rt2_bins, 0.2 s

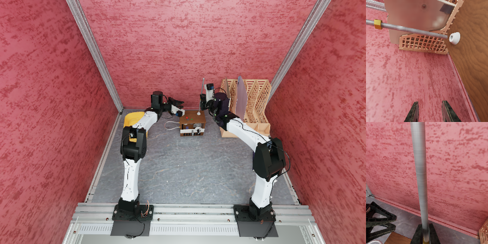R 551 -51 315, 90 41 -15, 42 -91 0, 7. L 581 66 215, 46 -86 -24, -30 11 -95, 30. Camera -119 63 891, 63 -1 -77, 0 -100 1

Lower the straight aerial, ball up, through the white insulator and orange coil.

0 128 128 125 128 128 128 255 128 128 128 128 128 128 172
